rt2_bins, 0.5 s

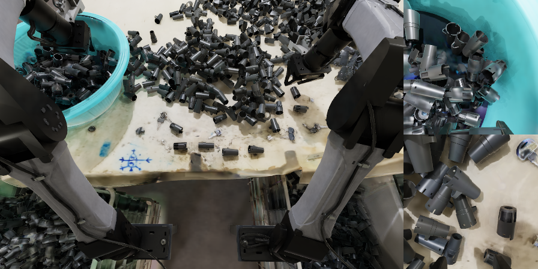R 458 -284 89, 11 12 -99, 19 -98 -10, 44. L 481 338 186, 40 2 -92, -3 -100 -3, 39. Camera 52 2 563, 42 1 -91, 1 -100 -1

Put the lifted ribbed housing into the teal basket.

0 130 121 117 124 129 127 132 134 142 122 132 132 135 255
